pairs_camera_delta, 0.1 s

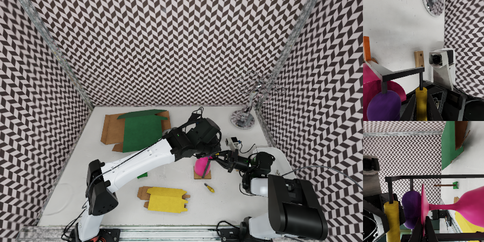R 135 146 679, -95 -25 19, 0 63 78, 5. L 141 110 663, 61 19 77, 76 -42 -50, 14. Camera 797, -1 -64 -77

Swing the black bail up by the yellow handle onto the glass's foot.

R: position x=-1 y=+11 z=+8 rotation rx=-5.1 ry=-1.3 rz=-0.2 grip=-5 | L: position x=-8 y=+0 z=-1 rotation rx=-0.1 ry=-2.0 rz=+0.2 grip=+18
